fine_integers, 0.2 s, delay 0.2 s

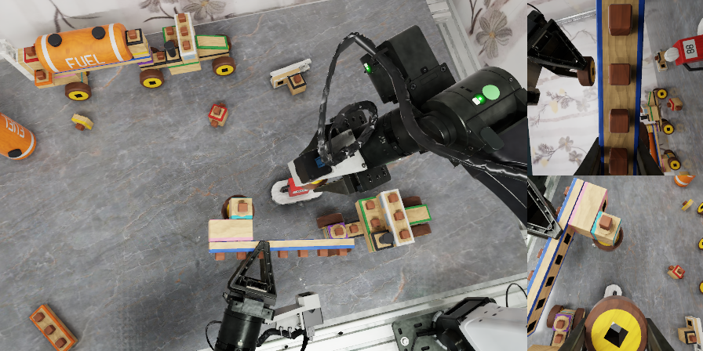R 294 -100 238, 3 64 -77, 97 15 17, 51. L 204 3 182, 89 -46 2, 11 18 -98, 31. Camera 162 7 759, 26 -6 -96, -22 -98 0
29397,-10018,23783,-16474,-20500,-7704,5091,20369,282,18250,-7470,15809,-14108,3117

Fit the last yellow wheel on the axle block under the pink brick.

27971,-5313,25523,-14477,-21193,-7210,1030,20344,239,17268,-7173,15917,-13446,0
